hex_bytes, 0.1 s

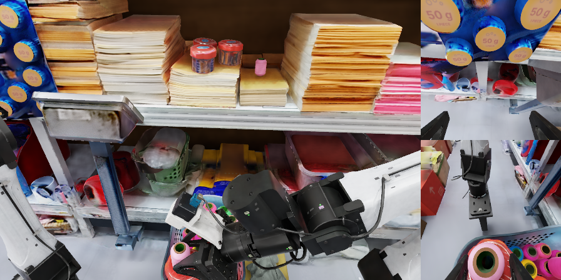R -51 400 260, -83 54 15, 17 -1 98, 48. L -556 265 550, 8 56 83, 100 -6 -6, 94. Camera 305, -1 53 85, 100 2 0

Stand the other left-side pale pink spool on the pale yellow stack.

7E08038048047E280DC43800800800800800800000
